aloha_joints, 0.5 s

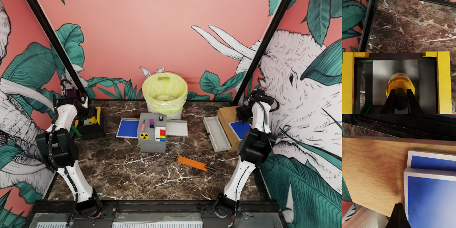R joints -23 123 119 -71 -12 55, 449 -466 163, 32 8 -94, -92 -20 -33, 0. L joints 17 115 101 -47 1 4, 481 440 149, 47 10 -88, 20 -98 0, 17. Camera -122 -35 904, 63 -3 -77, -1 -100 3
[0.293, 2.001, 1.760, -0.824, 0.022, 0.077, 0.18, -0.409, 2.145, 2.079, -1.241, -0.206, 0.956, 0.00]

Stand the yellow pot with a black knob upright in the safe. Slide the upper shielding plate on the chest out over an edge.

[0.298, 1.985, 1.748, -0.801, 0.015, 0.067, 0.00, -0.409, 2.145, 2.079, -1.241, -0.206, 0.956, 0.00]
